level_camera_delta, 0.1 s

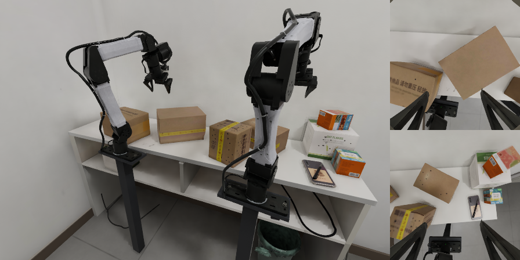R 370 142 688, 23 88 42, 90 -3 -44, 92. L -181 183 950, 10 92 39, 95 3 -32, 92. Camera 451, 0 40 92, 100 0 0

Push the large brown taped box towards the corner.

L519513485504480499500
